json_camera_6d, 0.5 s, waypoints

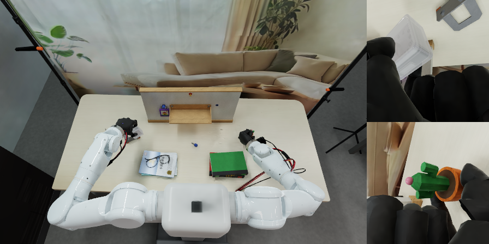R 415 72 1385, 55 -8 83, 68 62 -39, 38, tips -12 -128 196, -10 -175 193, -20 -127 109, -5 -129 101, 11 -124 92. L -265 53 1222, 56 39 73, -32 -71 63, 26, tips -24 120 190, -26 154 184, -34 122 110, -15 126 104, -3 128 97. Camera 1277, -2 -52 -85
{"right": {"position": [0.415, 0.072, 1.385], "rotation": [0.483, -0.782, -0.394, 0.683, 0.618, -0.389], "gripper": 0.038, "thumb": [-0.012, -0.128, 0.196], "index": [-0.010, -0.175, 0.193], "middle": [-0.020, -0.127, 0.109], "ring": [-0.005, -0.129, 0.101], "little": [0.011, -0.124, 0.092]}, "left": {"position": [-0.265, 0.053, 1.222], "rotation": [-0.761, 0.588, 0.274, -0.322, -0.709, 0.627], "gripper": 0.026, "thumb": [-0.024, 0.120, 0.190], "index": [-0.026, 0.154, 0.184], "middle": [-0.034, 0.122, 0.110], "ring": [-0.015, 0.126, 0.104], "little": [-0.003, 0.128, 0.097]}}

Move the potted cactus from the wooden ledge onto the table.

{"right": {"position": [0.415, 0.074, 1.387], "rotation": [0.481, -0.784, -0.393, 0.685, 0.615, -0.389], "gripper": 0.030, "thumb": [-0.012, -0.128, 0.196], "index": [-0.010, -0.176, 0.193], "middle": [-0.020, -0.127, 0.109], "ring": [-0.005, -0.129, 0.101], "little": [0.011, -0.124, 0.092]}, "left": {"position": [-0.300, 0.095, 1.244], "rotation": [-0.842, 0.437, 0.316, -0.182, -0.782, 0.596], "gripper": 0.010, "thumb": [-0.025, 0.120, 0.190], "index": [-0.026, 0.154, 0.184], "middle": [-0.034, 0.122, 0.110], "ring": [-0.015, 0.126, 0.104], "little": [-0.003, 0.128, 0.097]}}
